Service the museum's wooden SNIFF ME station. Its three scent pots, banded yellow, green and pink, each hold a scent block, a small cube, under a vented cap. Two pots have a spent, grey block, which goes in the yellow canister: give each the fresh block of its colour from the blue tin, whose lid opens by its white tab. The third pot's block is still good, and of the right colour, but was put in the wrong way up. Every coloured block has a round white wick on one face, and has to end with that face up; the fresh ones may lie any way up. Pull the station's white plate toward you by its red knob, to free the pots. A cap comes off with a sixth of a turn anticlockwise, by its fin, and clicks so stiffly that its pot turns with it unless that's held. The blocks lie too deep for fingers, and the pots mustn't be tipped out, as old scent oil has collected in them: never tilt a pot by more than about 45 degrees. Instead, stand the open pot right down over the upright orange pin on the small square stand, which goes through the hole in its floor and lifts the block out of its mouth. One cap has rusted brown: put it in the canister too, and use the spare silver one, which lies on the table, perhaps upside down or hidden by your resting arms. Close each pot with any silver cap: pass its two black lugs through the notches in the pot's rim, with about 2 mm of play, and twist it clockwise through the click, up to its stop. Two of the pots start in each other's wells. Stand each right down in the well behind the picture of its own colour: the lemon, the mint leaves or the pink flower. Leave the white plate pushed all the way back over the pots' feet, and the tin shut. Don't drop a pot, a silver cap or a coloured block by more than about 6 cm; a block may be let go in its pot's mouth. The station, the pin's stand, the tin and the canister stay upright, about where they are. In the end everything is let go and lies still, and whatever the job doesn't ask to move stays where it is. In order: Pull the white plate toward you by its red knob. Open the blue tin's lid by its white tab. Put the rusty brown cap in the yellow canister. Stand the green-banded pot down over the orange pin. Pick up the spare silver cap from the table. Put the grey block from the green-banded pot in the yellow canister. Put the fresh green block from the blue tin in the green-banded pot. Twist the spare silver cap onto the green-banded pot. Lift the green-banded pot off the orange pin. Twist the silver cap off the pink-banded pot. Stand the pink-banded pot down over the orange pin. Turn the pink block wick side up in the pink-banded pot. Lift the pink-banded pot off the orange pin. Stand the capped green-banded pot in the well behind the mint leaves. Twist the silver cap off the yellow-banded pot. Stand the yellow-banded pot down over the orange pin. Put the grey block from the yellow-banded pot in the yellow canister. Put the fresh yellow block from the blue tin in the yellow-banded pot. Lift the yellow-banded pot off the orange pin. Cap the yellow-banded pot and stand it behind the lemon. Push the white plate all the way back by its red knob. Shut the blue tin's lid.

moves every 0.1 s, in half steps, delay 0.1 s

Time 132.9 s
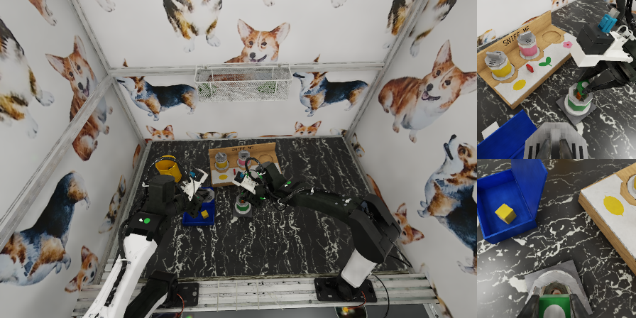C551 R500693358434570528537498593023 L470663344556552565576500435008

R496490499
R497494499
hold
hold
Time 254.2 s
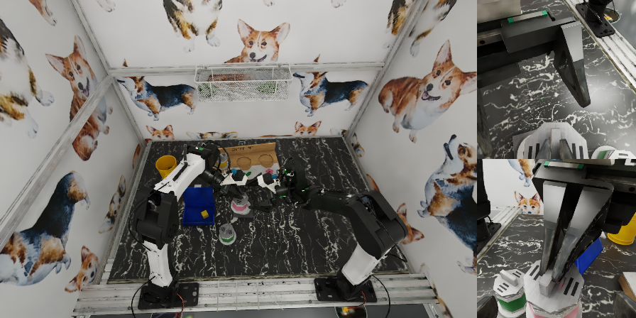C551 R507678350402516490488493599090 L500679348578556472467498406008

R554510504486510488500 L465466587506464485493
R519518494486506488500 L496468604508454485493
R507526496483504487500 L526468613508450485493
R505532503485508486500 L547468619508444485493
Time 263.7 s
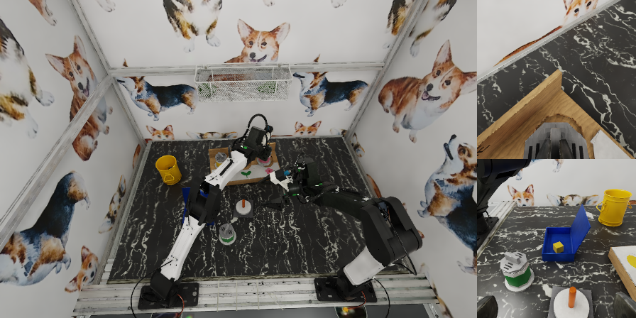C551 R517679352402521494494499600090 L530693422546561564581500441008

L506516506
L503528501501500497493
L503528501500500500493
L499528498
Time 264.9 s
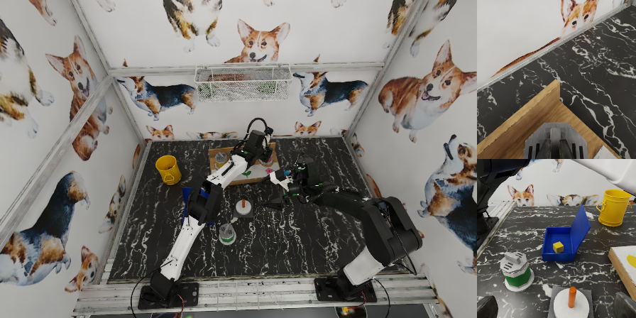C551 R517679352402521494494499600090 L532695424550554568580500440008

L492516494494498502493
L492516494494498502493
L492516494494498502493
L493516492494498502493
L493516492494498502493
L493516492494498502493
L493516492495498504493
L493516492494498502493
L494516494495498504493
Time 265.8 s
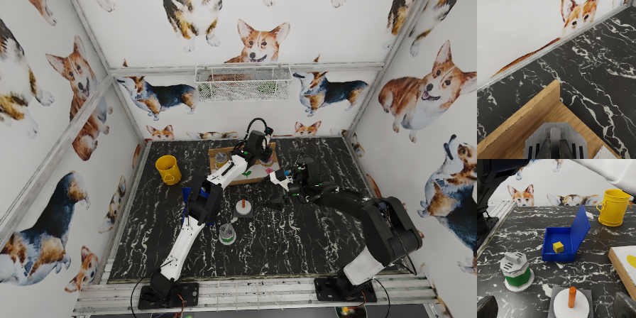C551 R517679352402521494494499600090 L532695424550554568580500440008

L492516494495498504493
L492516494495498504493
L492516494495498504493
L492516494495498504493
L492516494495498504493
L492516494495498504493
L494516494495498504493
L494514494494498502493
L496514493494498502493
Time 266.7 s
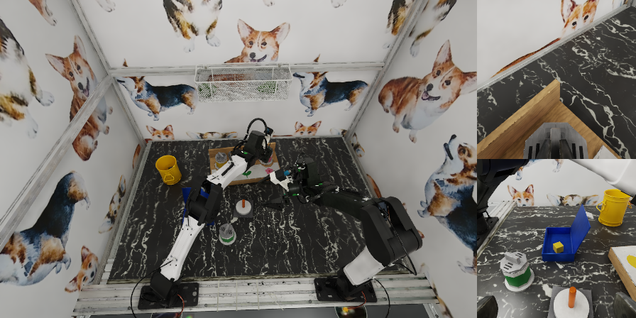C551 R517679352402521494494499600090 L532695424550553568580500440008

L494514494494498502493
L496514493495498504493
L494514494495498504493
L494514494493498504493
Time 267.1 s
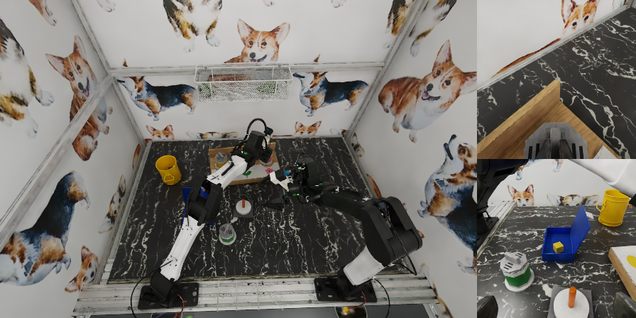C551 R517679352402521494494499600090 L532695424550553568580500441008

L492514496493498504493
L494514494493498504493
L494514494493498504493
L494514494493498504493
L497516490493510504493
L499518485493522504493
L501516489493526504493
L498514492493526504493
L500514494495520504533
L501514496497514503533
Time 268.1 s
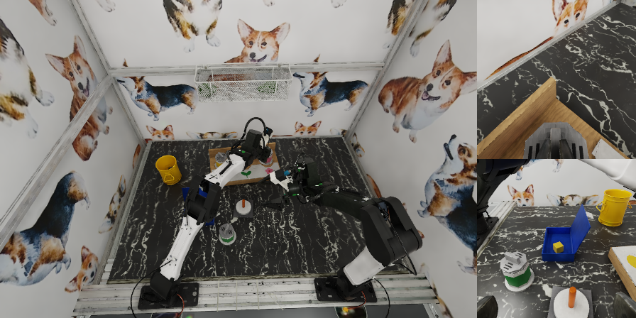C551 R517679352402521494494499600090 L532695423555554563575500434012

L502514499499510503524
L503508503500506500500
L502506506
L502506506
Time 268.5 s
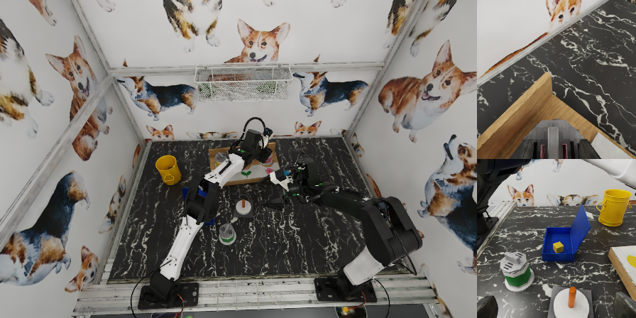C551 R517679352402521494494499600090 L532696422557556561573500432039

L502506506
L502506506
L495494497497504503500
L488480489493504504500
L486450488495504504500
L486420490
L491382497509500495508
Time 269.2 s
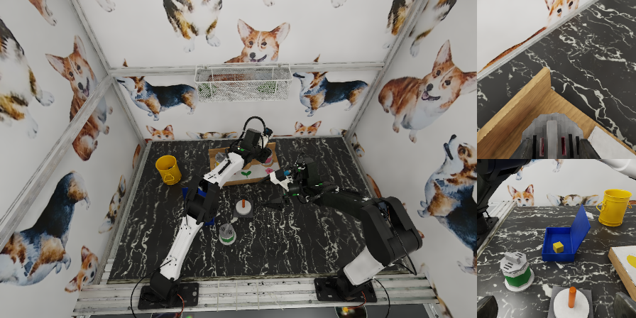C551 R517679352402521494494499600090 L531696421556559558573498431039

L497352503522500489508
L488382483520498489500
L477410463516494491500
L466438442513492494500
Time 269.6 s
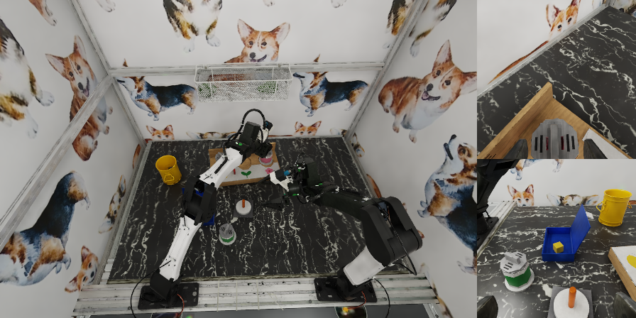C551 R517679352402521494494499600090 L529684418557557559573499431047

L466450435514490491500
L461458426516486491500
L460460416518486490500
L456460403518484490500
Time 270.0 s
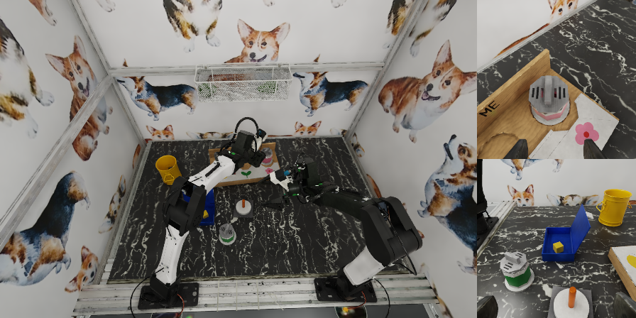C551 R517679352402521494494499600090 L520687403552560561576499435047

L451458396517482488500
L444462388517480488500
L438470381515478489500
L436478380514478491500
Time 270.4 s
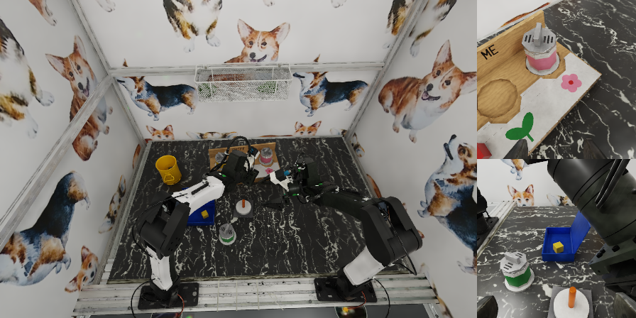C551 R517679352402521494494499600090 L511689383549559564580500440047

L433484379512476492500
L429492378511474494500
L424500377509472495500
L420504379510472497500
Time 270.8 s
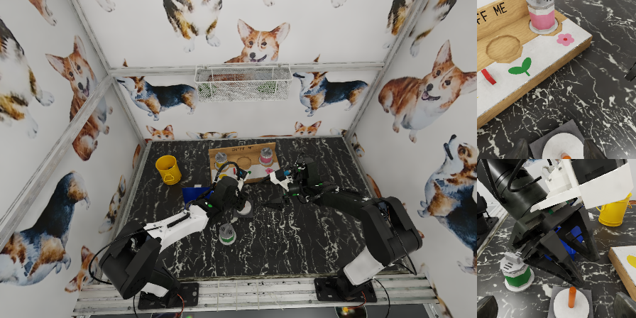C551 R517679352402521494494499600090 L499691356543558569585501447047

L416510378508470498500
L429504384509476495500
L443500388510482491500
L462508422508486491500
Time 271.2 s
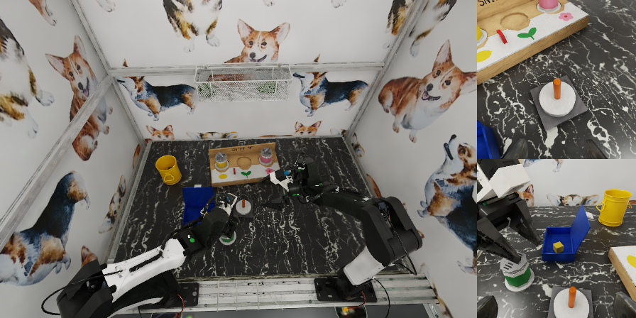C551 R517679352402521494494499600090 L491691337541554574587500451047

L472522452506488492500
L479540486503486497500
L485550499502488499500
L489548506503492501500
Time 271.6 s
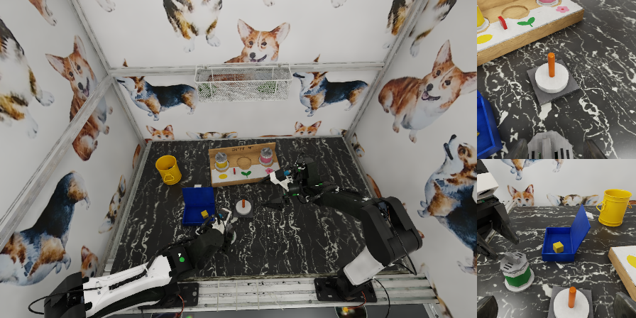C551 R517679352402521494494499600090 L487696328541552575588499453047

L492544509503494501500
L495522510504494499500
L501502510505494496500
L498498507503496497500
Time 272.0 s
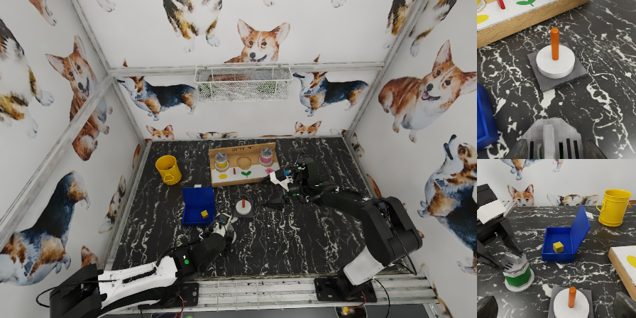C551 R517679352402521494494499600090 L486704328538554575589501454047

L496498506503496497500
L496498506
L496498506
L496498506
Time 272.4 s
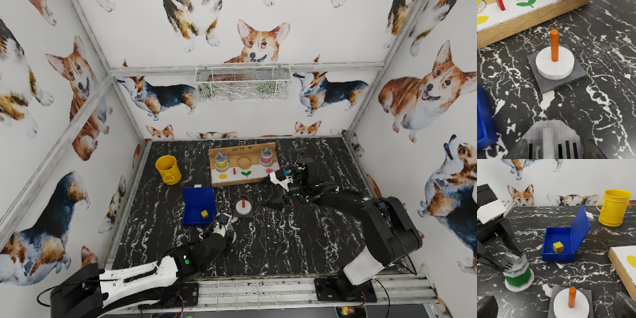C551 R517679352402521494494499600090 L487704328539553575589500454047

L496498506
L495498504
L497498503
L497498503
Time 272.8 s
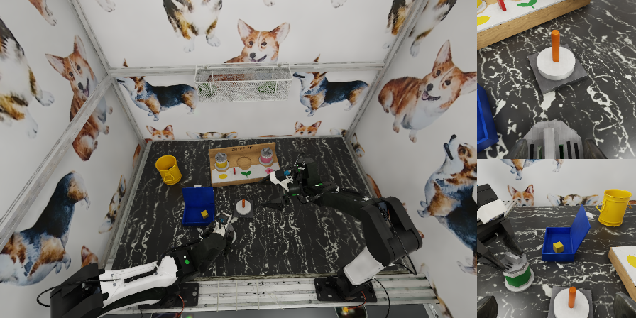C551 R517679352402521494494499600090 L487704328539553576589500454047

L497498503
L497498503
L497498503
L497498503
L497498503
L497498503
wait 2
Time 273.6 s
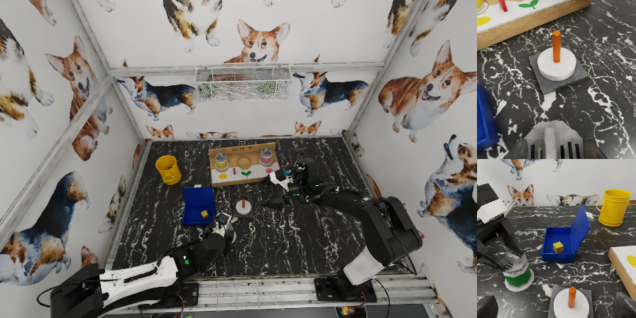C551 R517679352402521494494499600090 L486703328538552576589500455047

hold
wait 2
L497500499
L496500499
L496500499500500500460
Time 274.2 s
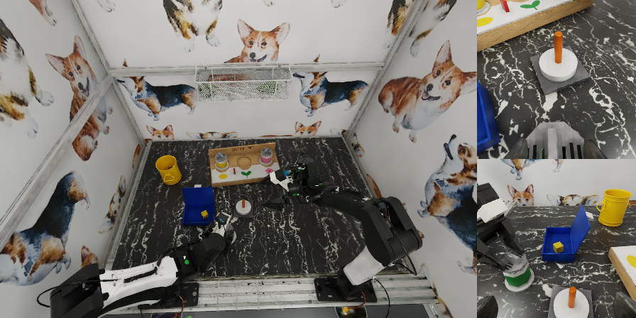C551 R517679352402521494494499600090 L486703328538552577590500456047

L497500499500500500460
L499500498500500500474
L499500498500500500493
L499502498498502501493
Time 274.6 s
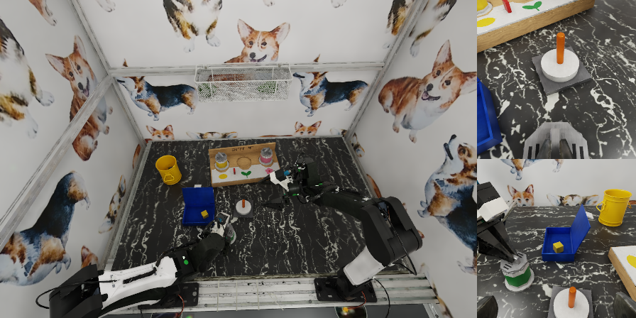C551 R517679352402521494494499600090 L486703329538552577590500456008

L501500497498502501493
hold
L501502497
L501502497
L501502496
L495490491496502508493
L487478485492502513493
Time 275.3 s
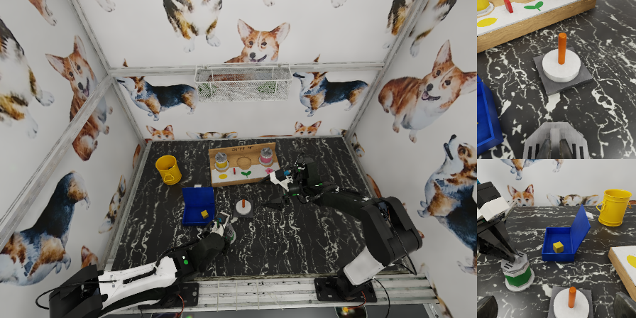C551 R517679352402521494494499600090 L485703329537552577590500457008

L487450487492502515493
L493422492494502513493
L518368498501508497493
L539332502506514487493
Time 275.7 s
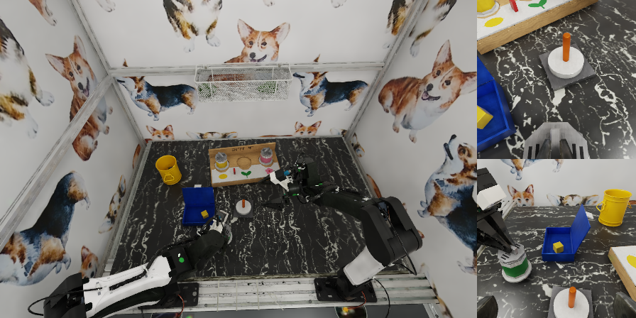C551 R517679352402521494494499600090 L483694328534556575590503457008

L542344545506510485493
L540374584505506490493
L530436625498498501493
L537476639496500506493
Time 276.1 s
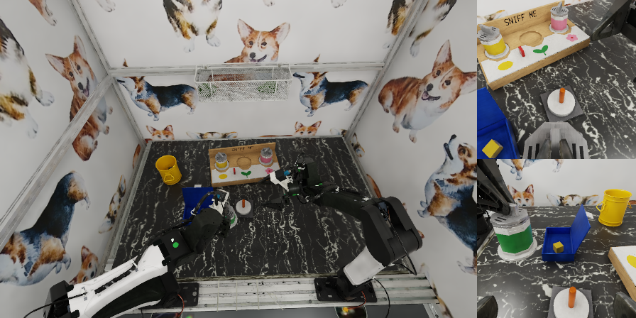C551 R517679352402521494494499600090 L486675337535552578591498459008

L548478646496504501493
L554460653503506495493
L561442661507506489493
L562444663508504491493
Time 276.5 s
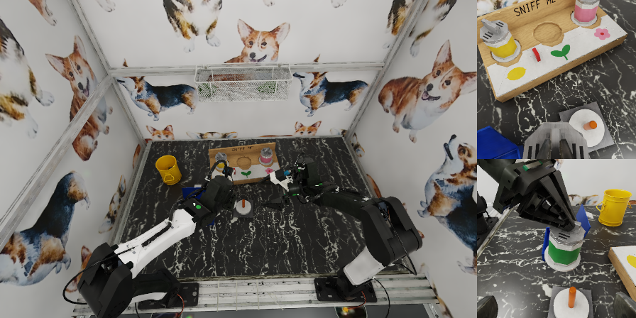C551 R517679352402521494494499600090 L488681360525564573594502466008

L557452662506502494493
L554460659503502495493
L548466653499502498493
L542472648497500499493
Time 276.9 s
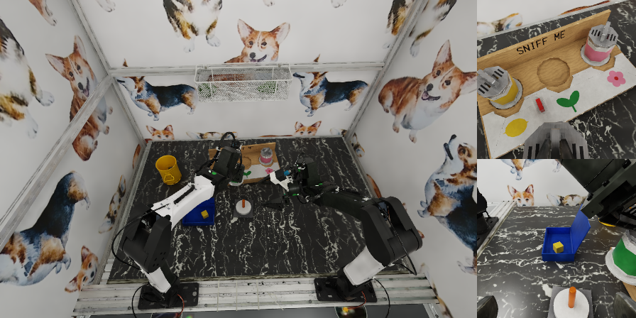C551 R517679352402521494494499600090 L496679391522565573596501471008

L540474634
L538474622497502499493
L538470610505502496493
L540462605513502494493
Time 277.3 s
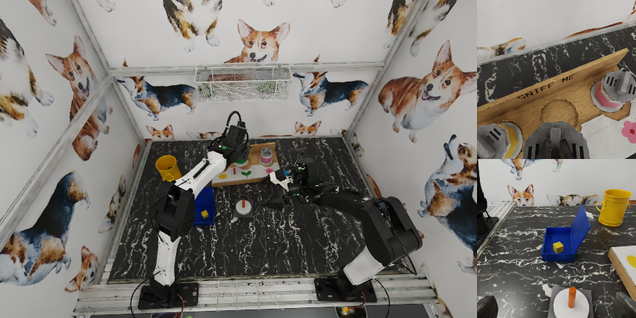C551 R517679352402521494494499600090 L501677414520565574597500474008

L528496560509504495493
L519526525503506497493
L508540499
L511534501503506497493
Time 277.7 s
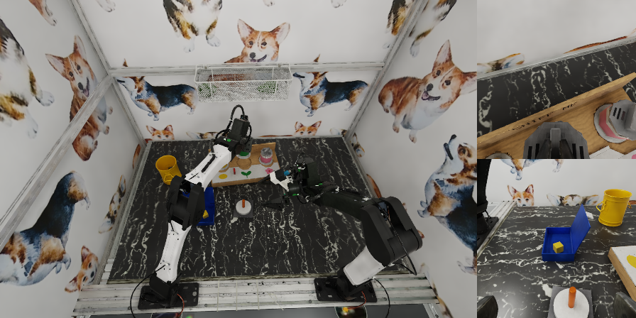C551 R517679352402521494494499600090 L503681421519565574597500475008

L514516504509506495493
L516498510515506493493
L517496507515506493493
L516496503513506494493
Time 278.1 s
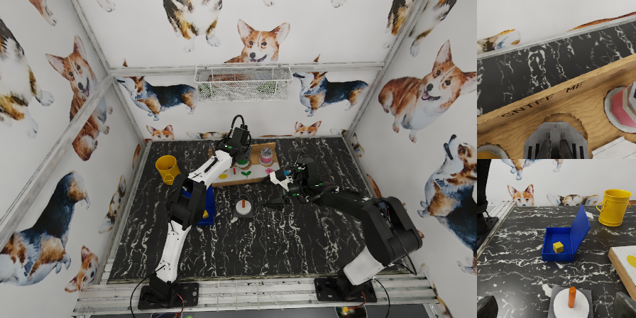C551 R517679352402521494494499600090 L501694418518569571597501475008

L517476507513506494493
L514472504511506494493
L513472500507506496493
L513470500507506496493
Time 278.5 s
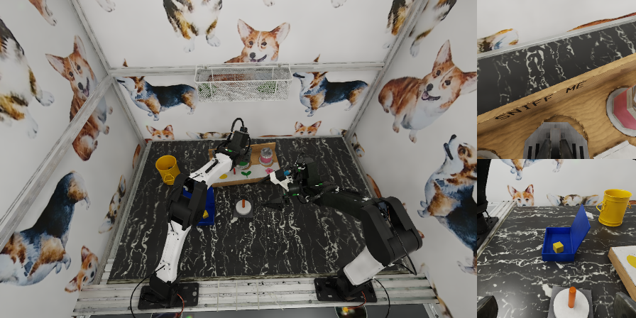C551 R517679352402521494494499600090 L502695419519566573597501474008

L512472498505506496493
L512472498505506496493
L512472498505506496493
L512470498505506496493
L512472498505506496493
L510472499506504498493
L510472499506504498493
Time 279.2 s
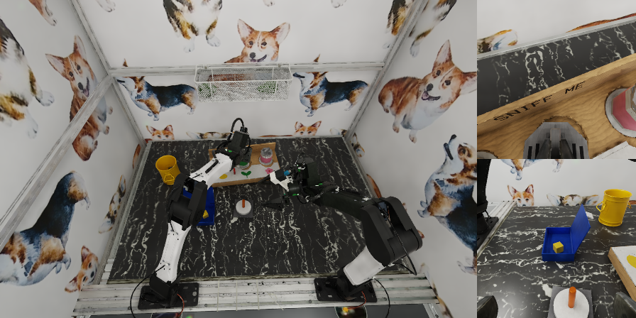C551 R517679352402521494494499600090 L502695419519566573597500474008

L510472499506504498493
L510472499506504498493
L510472499506504498493
L508472499506504498493
L506472500505504496493
L504474501505502496493
L506476500505502496493
L506476500
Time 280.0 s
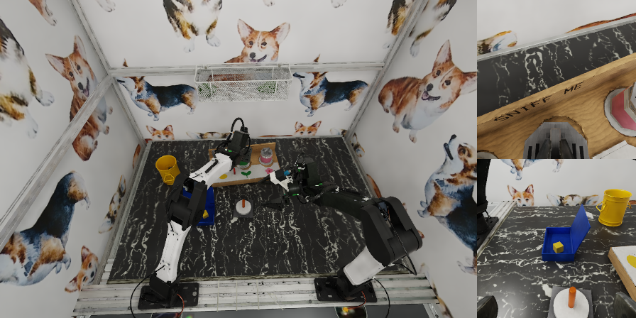C551 R517679352402521494494499600090 L502694419520566573596501473008

L505476503
L505476503505502496493
L507476502505502496493
L507476502505502496493
L507476502505502496493
L505476503505502496493
L505476503505502496493
L505476503
L505478503
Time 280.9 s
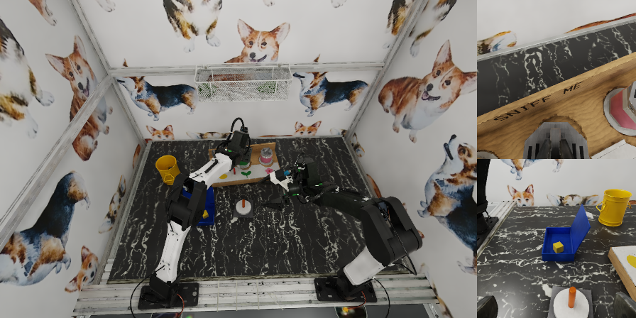C551 R517679352402521494494499600090 L502694419520565573596500473008

L505480503
L505482503
L508488504
L508496506506500498493
L509508508506500498493
L509516508
L508526506
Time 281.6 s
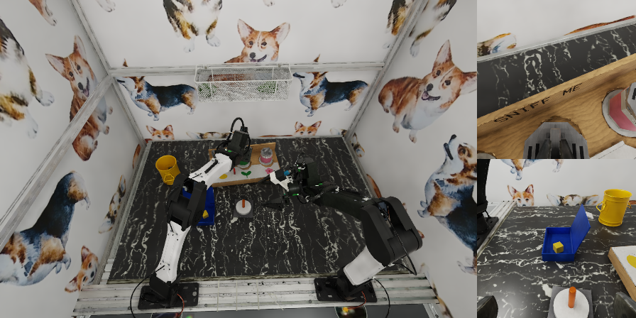C551 R517679352402521494494499600090 L503694419521564574596500473008

L509534503500500500493
L508528504
L506526504
L507516515508500498493
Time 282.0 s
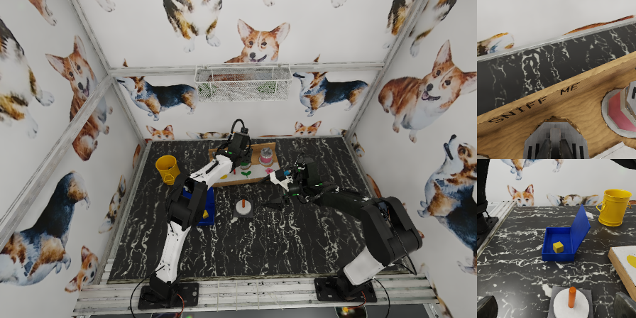C551 R517679352402521494494499600090 L503695419521564574596500473008

L510508524515500495493
L508510518519500494493
L506510511519498494493
L500516500516498497493
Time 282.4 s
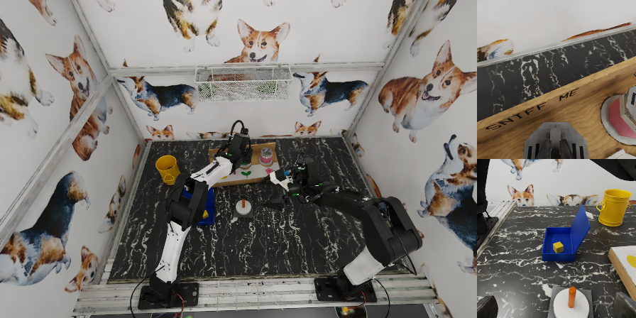C551 R517679352402521494494499600090 L504696421523558578596499472008

L498518488510498499493
L499518490
L500516494
L499516498
